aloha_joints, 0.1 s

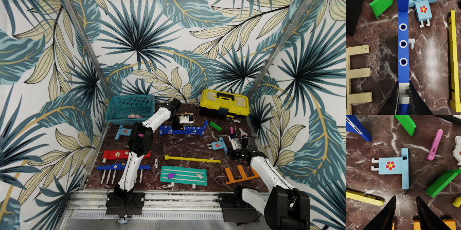R joints -8 63 31 -27 -7 -18, 260 -321 71, 50 5 -87, 19 -98 5, 43. L joints -29 133 119 -58 27 57, 418 -14 98, 0 -51 -86, -100 1 -1, 18. Camera -114 68 893, 63 -1 -78, 0 -100 2
[-0.510, 2.322, 2.071, -1.019, 0.463, 0.999, 0.19, -0.146, 1.100, 0.535, -0.480, -0.118, -0.312, 0.46]

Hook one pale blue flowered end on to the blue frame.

[-0.510, 2.322, 2.071, -1.019, 0.463, 0.999, 0.00, -0.151, 1.120, 0.491, -0.425, -0.124, -0.318, 0.45]
